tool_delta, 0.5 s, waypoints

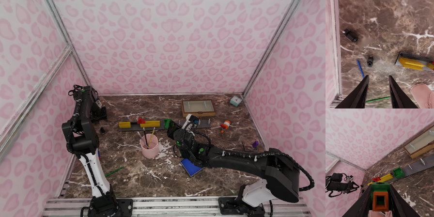R 52 657 439, -24 27 93, 71 70 -2, 38. L -365 776 543, 5 99 10, 96 -7 28, 44. Camera 883, -1 77 63, 100 1 0

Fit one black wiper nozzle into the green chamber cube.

R500500500500500500486 L494469524509491505499
